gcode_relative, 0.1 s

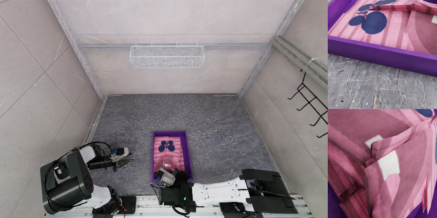R 142 4 54, 77 10 -63, 61 -39 69, 12. L 206 245 86, 30 -86 -41, -95 -31 -6, 30. Camera -51 68 801, 64 0 -77, -1 -100 0

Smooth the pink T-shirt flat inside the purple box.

T1 G91 G1 X0.2 Y0.5 Z-2.0 A-2.1 B1.7 C0.3 S6.8
T2 G91 G1 X0.0 Y0.0 Z0.0 A0.0 B0.0 C0.0 S30.5
